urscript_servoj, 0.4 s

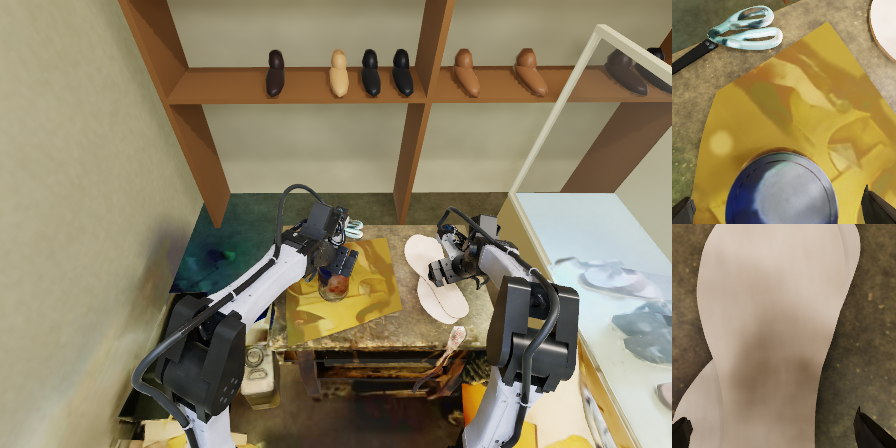R joints -13 115 81 -34 -12 -30, 455 -298 59, 42 13 -90, 32 -95 2, 92. L joints -26 109 87 -33 0 0, 448 12 150, 54 -25 -80, -44 -90 -1, 92. Camera -45 5 823, 66 0 -75, 0 -100 0
servoj([-0.2279, 2.0017, 1.4091, -0.5878, -0.2131, -0.5168]) # right
rq_move(0) # right
servoj([-0.4522, 1.8952, 1.5269, -0.5738, 0.0017, 0.0036]) # left
rq_move(0) # left

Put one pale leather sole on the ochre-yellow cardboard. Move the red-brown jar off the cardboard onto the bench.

servoj([-0.2237, 2.0263, 1.3447, -0.5366, -0.2051, -0.5058]) # right
servoj([-0.4537, 1.9038, 1.4331, -0.5028, -0.0006, 0.0035]) # left
